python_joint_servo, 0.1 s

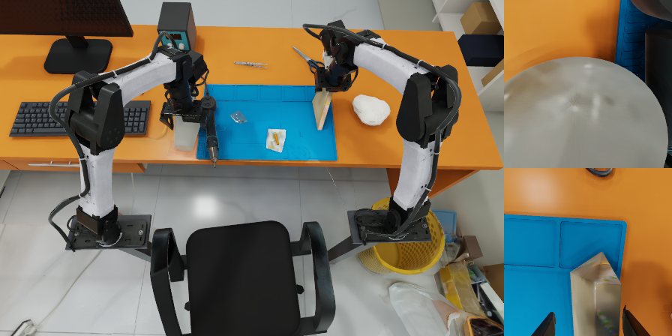R joints 21 119 99 -55 5 19, 434 -246 85, 26 1 -96, 3 -100 -1, 52. L joints -31 124 100 -74 4 -25, 320 196 53, -16 2 -99, -10 -100 0, 92. Camera -185 15 841, 42 -2 -91, -2 -100 1
right.servo_j([0.368, 2.080, 1.723, -0.964, 0.090, 0.331])
right.gripper.move(0.052)
left.servo_j([-0.539, 2.160, 1.738, -1.299, 0.076, -0.432])
left.gripper.move(0.092)

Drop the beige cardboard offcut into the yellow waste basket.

right.servo_j([0.358, 2.081, 1.693, -0.954, 0.090, 0.330])
left.servo_j([-0.522, 2.173, 1.711, -1.294, 0.084, -0.412])
